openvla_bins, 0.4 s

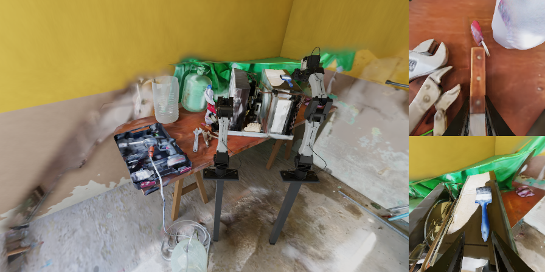R 615 -404 1318, -6 -21 98, 97 21 11, 46. L 74 -47 1543, -36 40 84, 78 -36 51, 25. Camera 874, 1 -82 -58

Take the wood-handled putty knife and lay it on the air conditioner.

128 128 128 128 128 128 127 127 100 105 127 128 129 0
